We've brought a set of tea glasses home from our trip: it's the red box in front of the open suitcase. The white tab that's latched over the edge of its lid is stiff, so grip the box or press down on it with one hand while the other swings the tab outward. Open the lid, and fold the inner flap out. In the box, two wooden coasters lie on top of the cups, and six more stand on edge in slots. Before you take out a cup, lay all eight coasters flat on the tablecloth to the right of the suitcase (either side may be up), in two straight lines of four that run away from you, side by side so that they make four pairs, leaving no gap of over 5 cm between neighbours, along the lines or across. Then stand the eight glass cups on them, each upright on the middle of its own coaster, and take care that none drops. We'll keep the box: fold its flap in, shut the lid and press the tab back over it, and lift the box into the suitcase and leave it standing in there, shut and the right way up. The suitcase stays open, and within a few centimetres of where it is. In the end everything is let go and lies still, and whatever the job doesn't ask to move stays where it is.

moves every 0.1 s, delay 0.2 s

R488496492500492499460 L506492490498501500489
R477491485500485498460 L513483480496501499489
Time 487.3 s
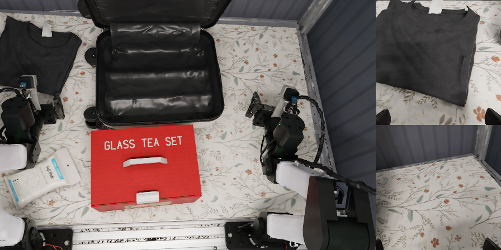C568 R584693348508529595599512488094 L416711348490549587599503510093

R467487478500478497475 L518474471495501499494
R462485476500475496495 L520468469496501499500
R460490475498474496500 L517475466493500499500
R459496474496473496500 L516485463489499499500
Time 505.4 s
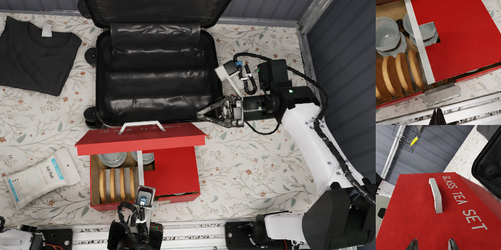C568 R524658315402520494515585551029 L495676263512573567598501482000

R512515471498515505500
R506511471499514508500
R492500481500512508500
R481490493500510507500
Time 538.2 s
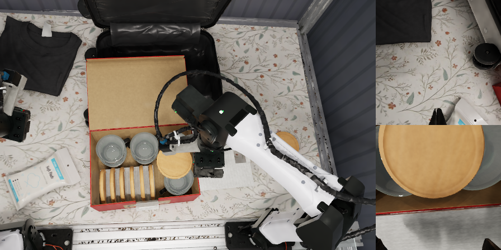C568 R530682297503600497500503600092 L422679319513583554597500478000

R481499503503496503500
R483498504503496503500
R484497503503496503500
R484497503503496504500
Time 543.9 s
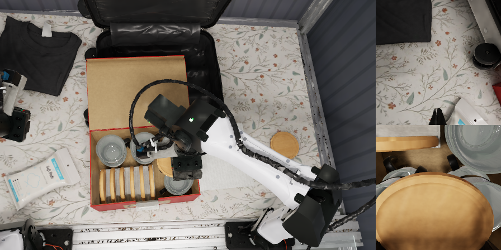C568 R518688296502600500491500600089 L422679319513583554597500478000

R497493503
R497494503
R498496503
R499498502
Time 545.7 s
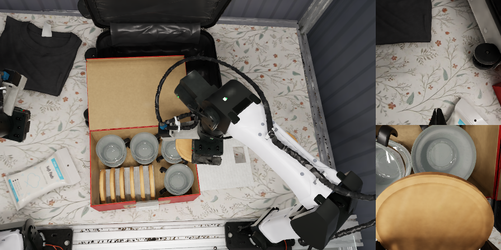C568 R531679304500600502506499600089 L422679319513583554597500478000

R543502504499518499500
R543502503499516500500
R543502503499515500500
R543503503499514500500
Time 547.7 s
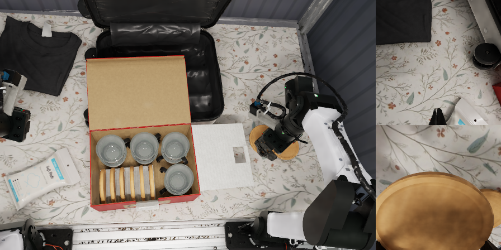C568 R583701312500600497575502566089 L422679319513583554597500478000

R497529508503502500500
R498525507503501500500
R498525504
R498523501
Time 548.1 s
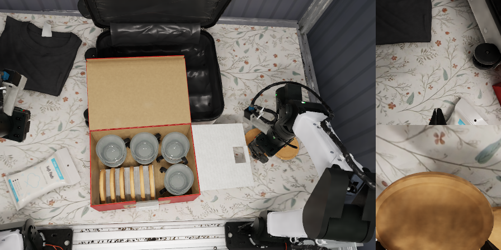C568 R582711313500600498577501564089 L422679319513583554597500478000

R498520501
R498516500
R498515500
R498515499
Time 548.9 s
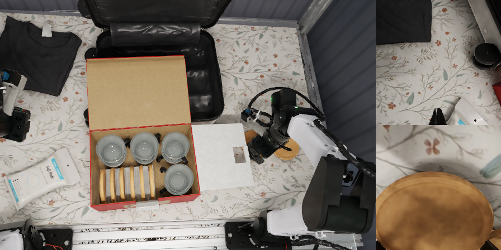C568 R582718314500600500577500564089 L422679319513583554597500478000

R498508496
R498508496
R498507496
R499504498
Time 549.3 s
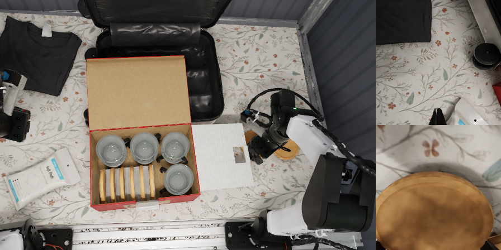C568 R582720314500600500577500564089 L422679319513583554597500478000

R499502499
R499502499
R500502499
R500502499
R500502499
R500502499
R500502499
R500502499
R500502499
R500502499
R500502499500500500514
R500502499
hold
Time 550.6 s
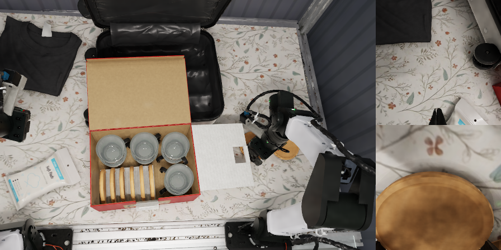C568 R582721314501600500577500564089 L422679319513583554597500478000

R500498501
R500498501
R500498501
R502488498
R504478496
R503464495
R503451498
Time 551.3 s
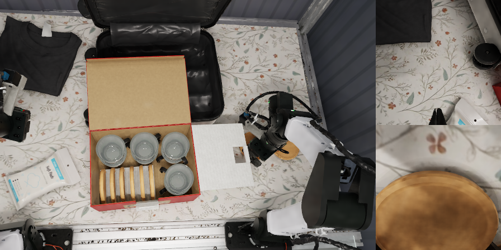C568 R582721313501600499577500564092 L422679319513583554597500478000

R499445499502497504500
R497446496502494507500
R493448492501492510500
R491449491501491511500
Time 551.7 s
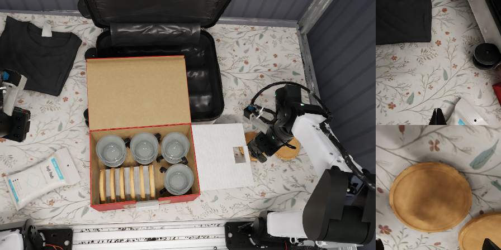C568 R582709314500600502576499564093 L422679319513583554597500478000

R487449491501490512500
R485449490502489512500
R477452487502489513500
R471455484502490513500
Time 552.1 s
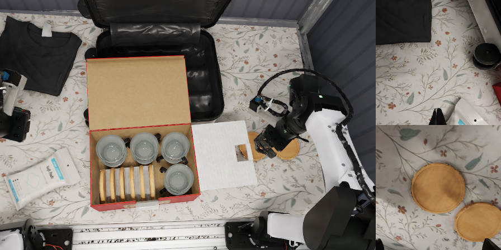C568 R580695315490599504571504570093 L422679319513583554597500478000

R464463481503495511500
R459469480503500508500
R455476479503508505500
R456481480503517502500
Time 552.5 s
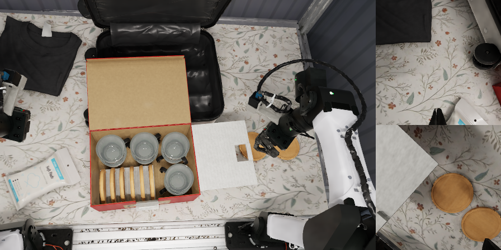C568 R572684312481598506564508576093 L422679319513583554597500478000

R458489481502522500500
R461494484501524499500
R464497488502525498500
R466498491504525498500
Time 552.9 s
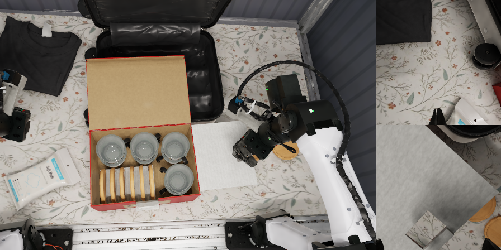C568 R556679305479597509569508572093 L422679319513583554597500478000

R466499492505525498500
R466498493506525498500
R465497494507525499500
R464499495506525499500
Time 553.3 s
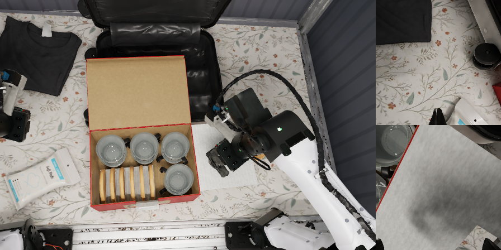C568 R542680298485598511579505561093 L422679319513583554597500478000

R463499497507526499500
R462496499508526499500
R460493500509527500500
R460492500510527501500
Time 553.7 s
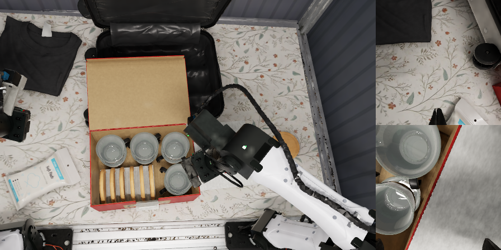C568 R530683292493599514588500548093 L422679319513583554597500478000

R460493499510528501500
R461494498510529500500
R475492502508523501500
R480494502508516502500
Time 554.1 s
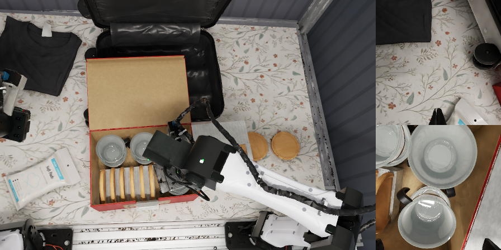C568 R516685288499598520595495530093 L422679319513583554597500478000

R484493501508511503500
R480493499508506503500
R483493501507504503500
R486495504508504503500
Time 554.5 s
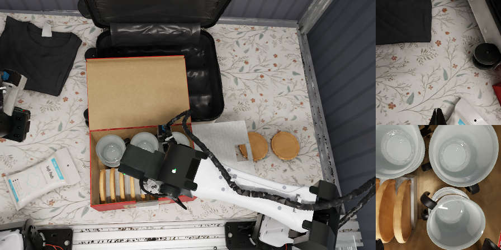C568 R508686285502597523598495516093 L422679319513583554597500478000

R487495506509504504500
R485496505509502505500
R486496505509502505500
R488497506509502505500
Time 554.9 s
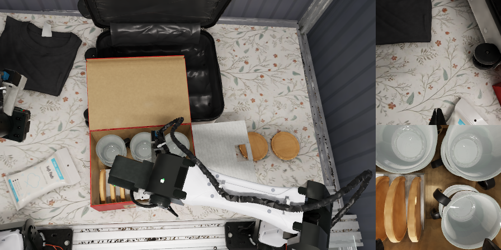C568 R504687283501597526599495515093 L422679319513583554597500478000

R490498506508502503500
R492500506508502503500
R492500505508502502500
R494498506507502502500
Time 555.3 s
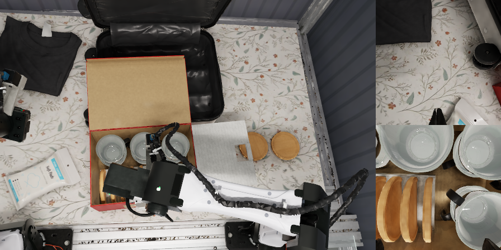C568 R501688282498596529599498514093 L422679319513583554597500478000

R496497507506502502500
R498496508506502502500
R499495508505501501500
R500495508505501501500
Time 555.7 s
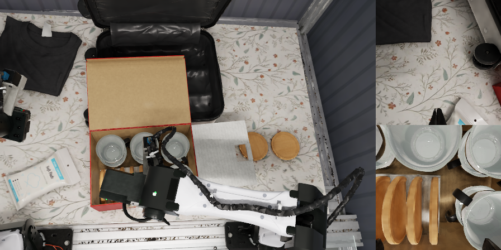C568 R499689281497595531599499514093 L422679319513583554597500478000

R500495508505501501500
R500495507504501501500
R500496505503501501500
R501496503
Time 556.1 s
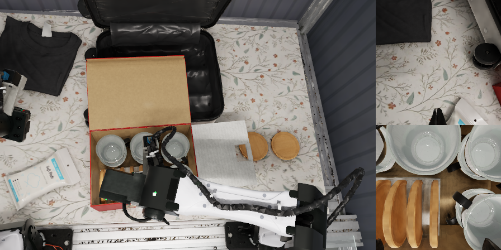C568 R499689282497594533599499513093 L422679319513583554597500478000

R500497502
R500497501
R500497500
R500498500
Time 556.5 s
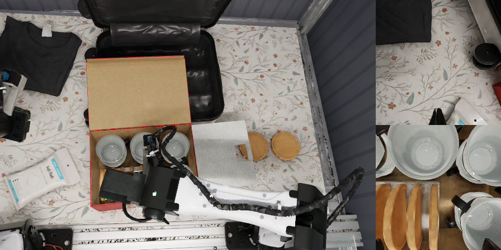C568 R499688283497594535599498513093 L422679319513583554597500478000

R500498500
R500498500
R500498500
R500498500
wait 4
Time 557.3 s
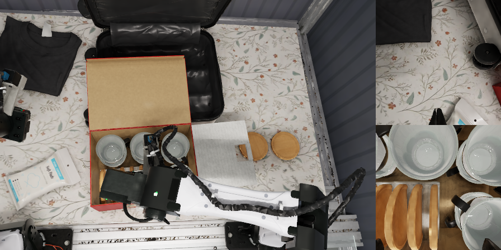C568 R499688283496593535599499513093 L422679319513583554597500478000

R500500499500500500460
R500500499500500500460
R500500499500500500460
R500500500500500500470
R500500500500500500479
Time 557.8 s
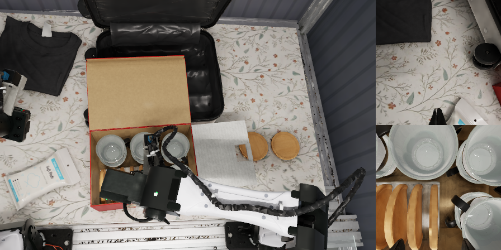C568 R499688283496593535599499513049 L422679319513583554597500478000

R500500500500500500494
hold
hold
hold
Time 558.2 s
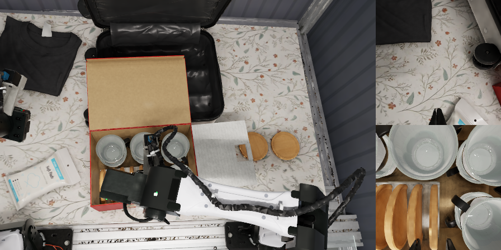C568 R499688283496593535599499513025 L422679319513583554597500478000

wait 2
R499502501
R497504501
R497508501
R498512501
R499516501
R500517500
R499514500
R499513500
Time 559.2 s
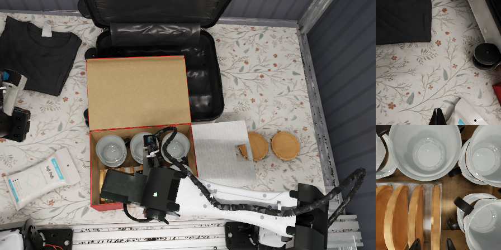C568 R499690283495593536599500513025 L422679319513583554597500478000

R500514500
R501515500
R502516500
R501514501
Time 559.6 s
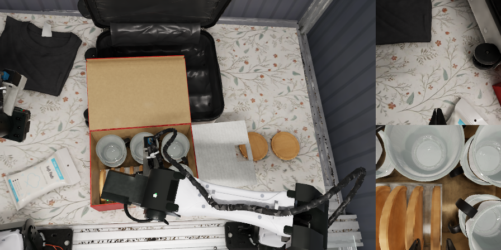C568 R499692283495593536599500513025 L422679319513583554597500478000

R501511501
R500508500
R500507500
R501507500
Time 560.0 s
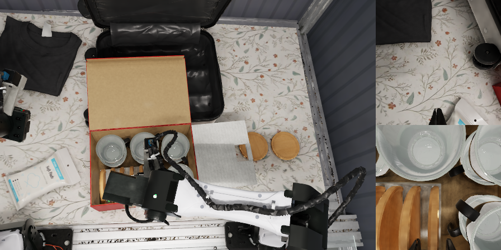C568 R499694283495593536599501513025 L422679319513583554597500478000

R502507500
R502507499
R501506499
R500504500
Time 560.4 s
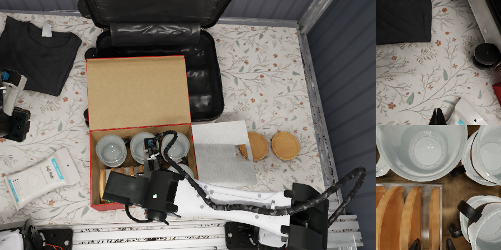C568 R499695283495593536599501513025 L422679319513583554597500478000

R500504500
R500504500
R500503500
R501502500
hold
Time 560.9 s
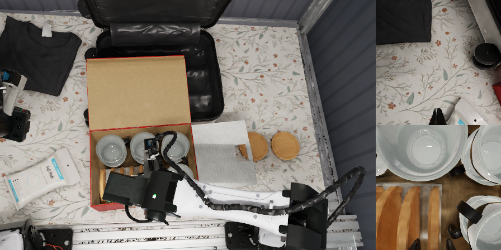C568 R499696283495593536599500513025 L422679319513583554597500478000

hold
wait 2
R500500500500500500475
R500500500500500500475
R500500500500500500491
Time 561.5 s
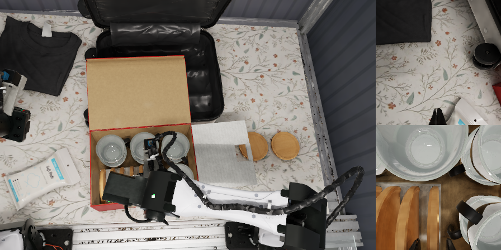C568 R499696283496593535599500513017 L422679319513583554597500478000

R501500500500500499494
R501500499500500499494
R501500500500500499494
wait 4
R501485500
R501471500
R505459502501500502494
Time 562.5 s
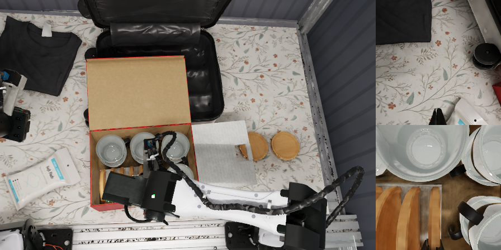C568 R499696283496593536599500513007 L422679319513583554597500478000

R509454503503500506494
R516453506505500511494
R520449510508501515494
R522448514510502517494
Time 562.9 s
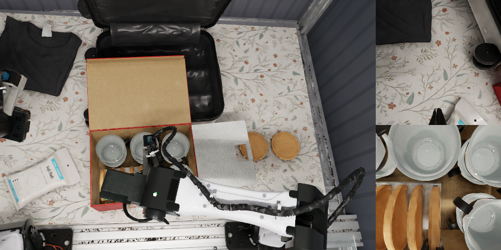C568 R499687283495593536599500513007 L422679319513583554597500478000

R522454514511502517494
R522464518510503516494
R523470522510505516494
R522477529510510517494
